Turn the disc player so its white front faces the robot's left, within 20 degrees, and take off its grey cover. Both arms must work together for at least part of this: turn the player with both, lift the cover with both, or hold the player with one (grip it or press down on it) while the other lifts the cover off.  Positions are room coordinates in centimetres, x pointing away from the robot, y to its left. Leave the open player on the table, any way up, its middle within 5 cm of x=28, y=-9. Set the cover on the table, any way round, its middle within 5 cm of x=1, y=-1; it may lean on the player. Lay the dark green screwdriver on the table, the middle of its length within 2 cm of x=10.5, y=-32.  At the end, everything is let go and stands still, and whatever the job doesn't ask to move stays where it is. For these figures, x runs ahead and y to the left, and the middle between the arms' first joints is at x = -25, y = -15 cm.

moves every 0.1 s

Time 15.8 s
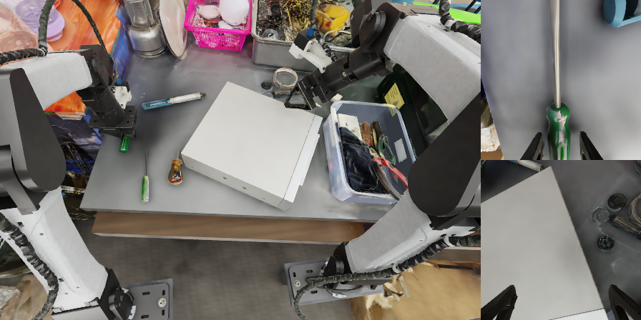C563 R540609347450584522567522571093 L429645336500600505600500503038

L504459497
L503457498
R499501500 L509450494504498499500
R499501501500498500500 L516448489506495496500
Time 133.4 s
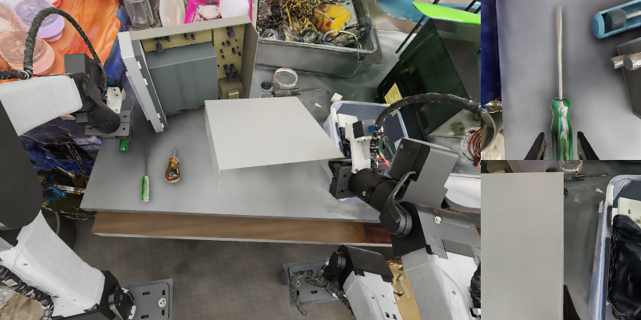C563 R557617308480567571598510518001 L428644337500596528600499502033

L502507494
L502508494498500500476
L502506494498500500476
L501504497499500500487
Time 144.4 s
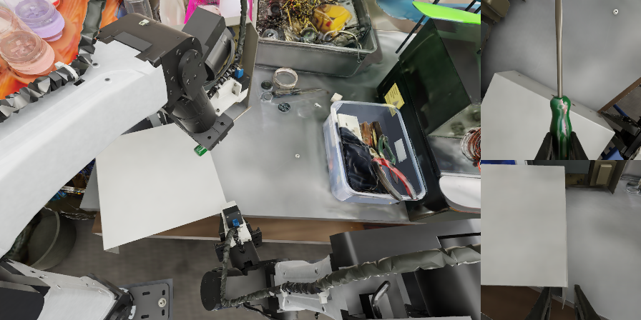C563 R499641285469537588594498534025 L492606314520596518574498433019

R506490484502503503500 L540525521
R508490483503503502500 L539526519502499500490
R512488487502504501500 L539528519
R515486490501504500500 L539528519
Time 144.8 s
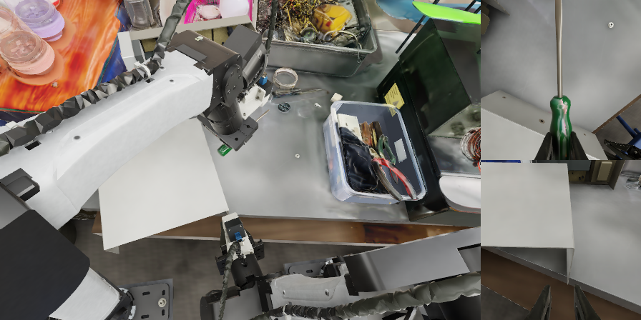C563 R500640279468538587594500534025 L503614318520596517574497432019

R517484493500504500500 L539529519502499501490
R519482497499503499500 L539530518
R521481500497502498500 L539531518
R520481502495502497500 L538531516502500501490
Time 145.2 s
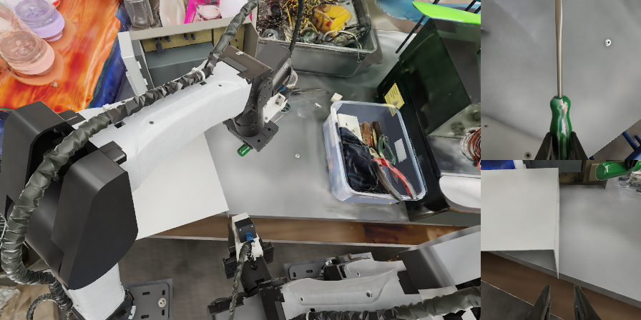C563 R505635278470540586595504532025 L515623322519597517573498432019

R522482501493501495500 L537533516
R525485501492500493500 L535533515
R522488501493500493500 L527529512
R515493501496500494500 L519529509
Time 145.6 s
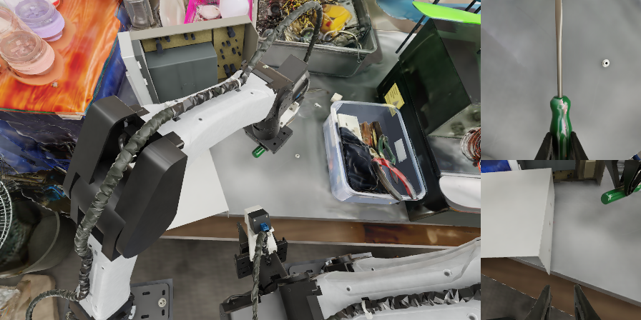C563 R510630278470548583595506532025 L523631326519597517573498431019

R510498502498500493500 L514528507
R505499501500500495500 L511525507
R502497501 L509526505
R500496501 L507527502
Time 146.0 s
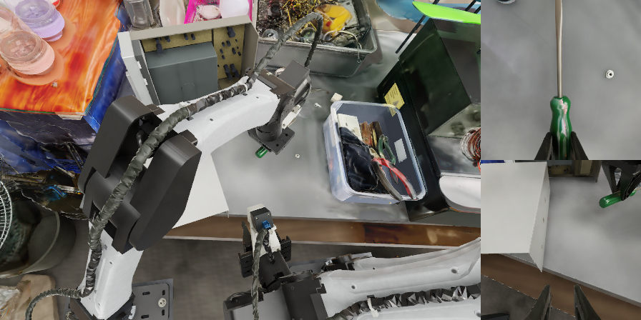C563 R512631278472550582595502531025 L526635328520596519573498432019

R500496501 L506527501
R499496500 L504527499
R499496500 L503528498499500503490
R499497500 L502528497498500503490
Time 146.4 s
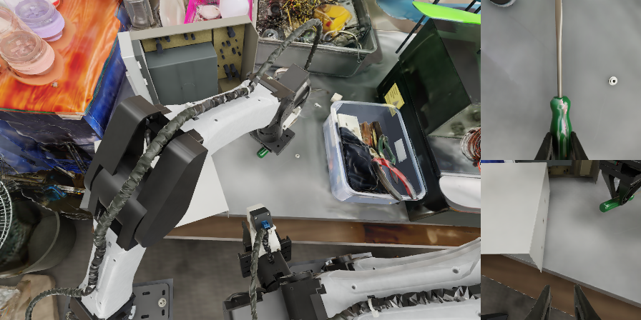C563 R512630278472550582595501531025 L527637329521596519573498432019

R499498501 L501528496498500503490
L501526496499500503490
L501523496
L501521496
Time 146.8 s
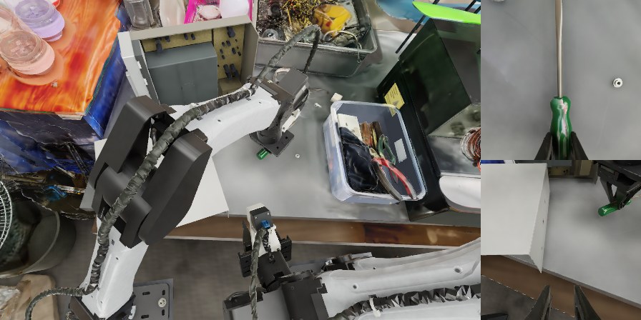C563 R512630278473550582595501531025 L527639329521596519573498432019

L500520496499500503490
L500520495499500503490
L500520495498500503490
L499518495498500503490
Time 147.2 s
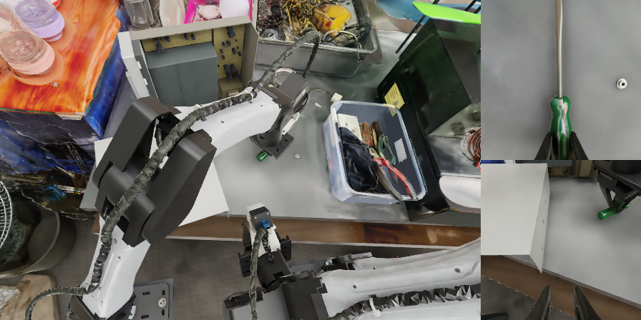C563 R512630278472550582595501531025 L527643328519596518573498432019

L500511497
L500503499
hold
hold
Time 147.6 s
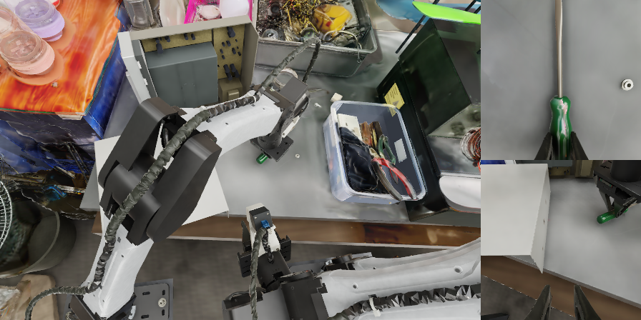C563 R512630278472550582595501531025 L527644328519597518573499432019

hold
L499500499500500500521
L499499499500500500521
L499494499500500500516
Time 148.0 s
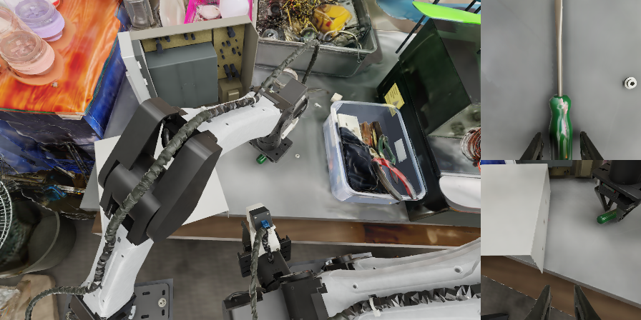C563 R512630278472550582595501531025 L527645328518597518573499432039

L500488500
L499475500
L498463499
L494448497
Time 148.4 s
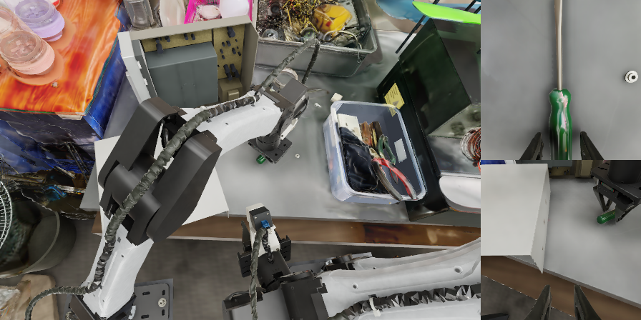C563 R512630278472550582595501531025 L526644326516597516573499432039

L491435497503500498500
L475428490504498497500
L462427485505496496500
L449433478505495496500
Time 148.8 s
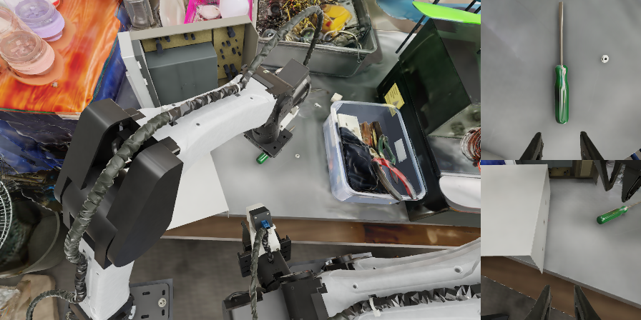C563 R512630278472550582595501531025 L520628322518597519574499433039

L441441477504494497500
L440448477503493497500
L441451476503494498500
L442452474503495498500
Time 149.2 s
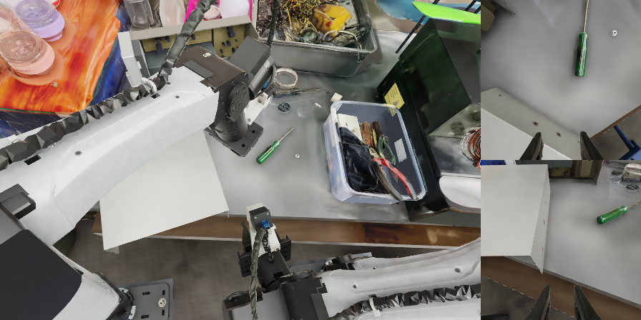C563 R512630278472550582595501531025 L502613315519595524580499440039

L442452472503496498500
L460465479502498498500
L478479486
L493492491
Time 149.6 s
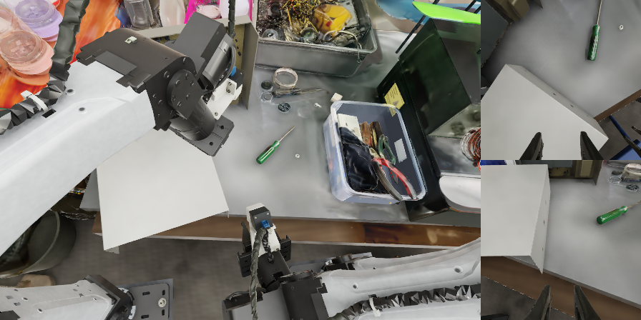C563 R512630278472550582595501531025 L490603311519594529583500444039

L497498494498502500500
L498497495
L498496495
L499496496
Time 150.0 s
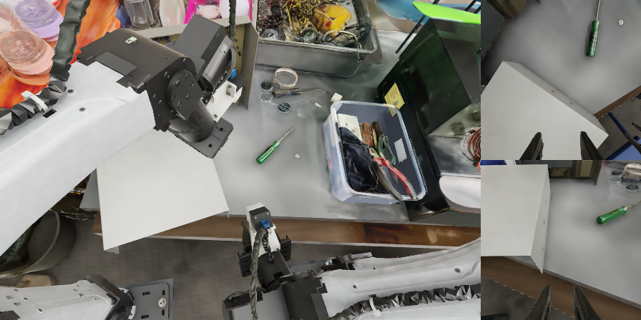C563 R512630278472550582595501531025 L490603310518595527582500443039

L499496498
L499495499
L499495500
L500495501
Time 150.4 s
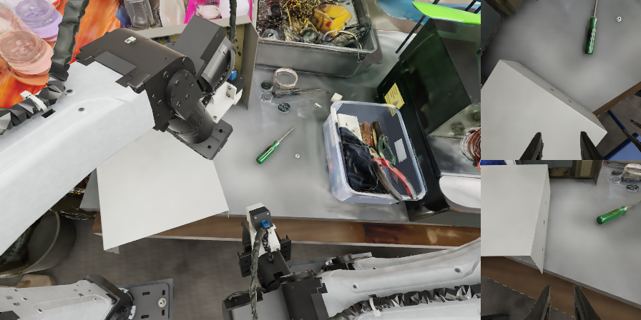C563 R512630278472550582595501531025 L490603309519595525582499442039

L500495501
L500496501
L500497502
L500498502
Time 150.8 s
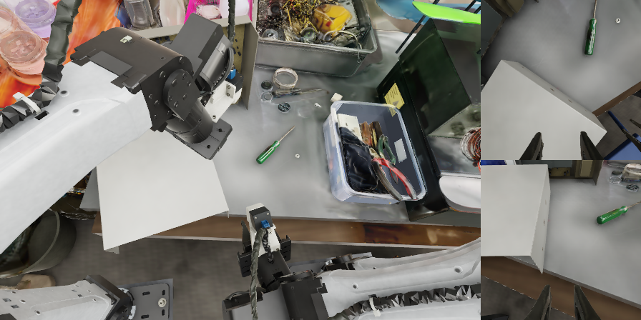C563 R512630278472550582595501531025 L490603309519595526582499442039

L500498502
L501499501
L501499501
L501499501
L501498501
L501498501
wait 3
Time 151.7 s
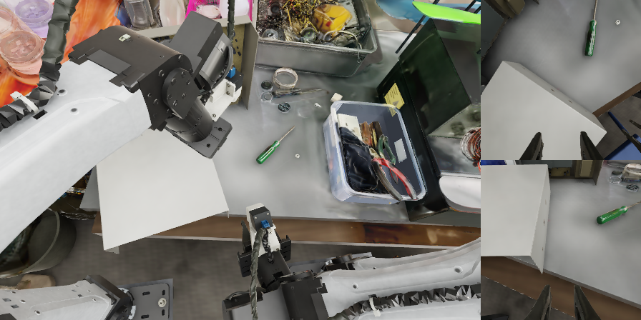C563 R512630278472550582595501531025 L490602309519594527582499443039

hold
hold
hold
hold
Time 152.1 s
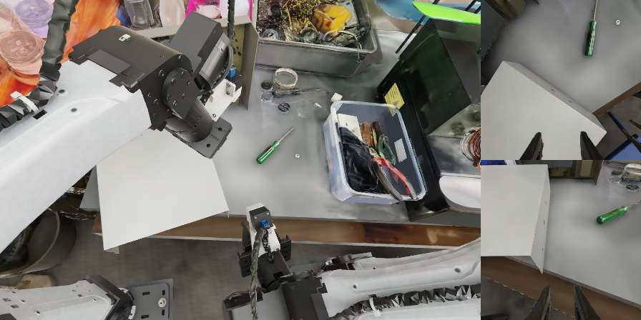C563 R512630278472550582595501531025 L490602309519594527582499443039

hold
hold
hold
hold
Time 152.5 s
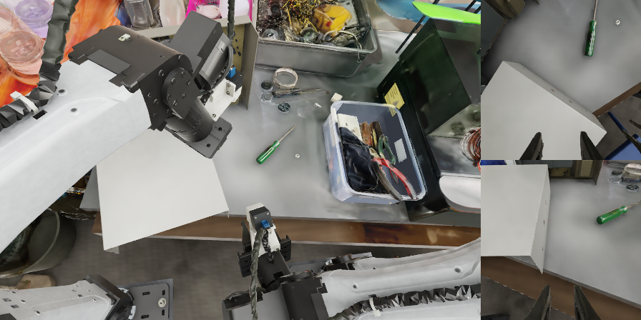C563 R512630278472550582595501531025 L490602309519594527582499443039

hold
hold
hold
hold
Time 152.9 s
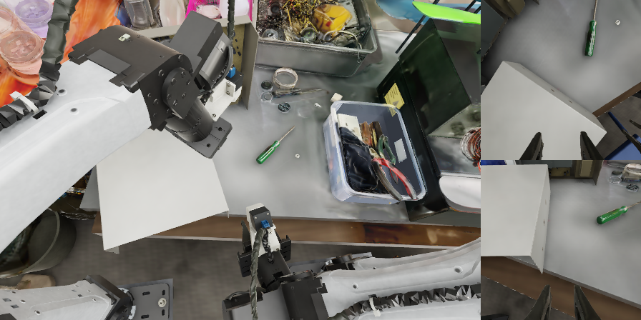C563 R512630278472550582595501531025 L490602309519594527582499443039

done
